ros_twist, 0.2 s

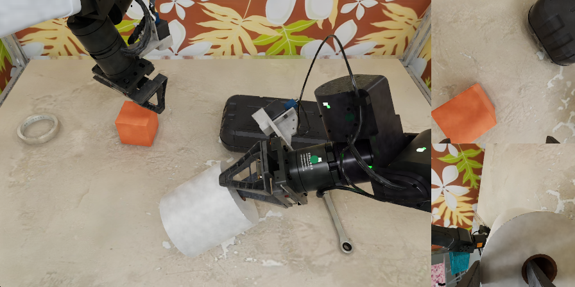R 195 -10 163, 12 87 -48, 21 -49 -85, 45. L 412 154 138, 16 -26 -95, -66 -74 9, 92. Camera -53 28 542, 65 -2 -76, -2 -100 1

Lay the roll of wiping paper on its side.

right_twist: {linear: {x: 0.051, y: -0.008, z: -0.040}, angular: {x: 0.44, y: 0.73, z: -0.32}}
right_gripper: {position: 0.039}
left_twist: {linear: {x: 0.001, y: 0.001, z: 0.002}, angular: {x: -0.02, y: 0.01, z: 0.01}}
left_gripper: {position: 0.093}
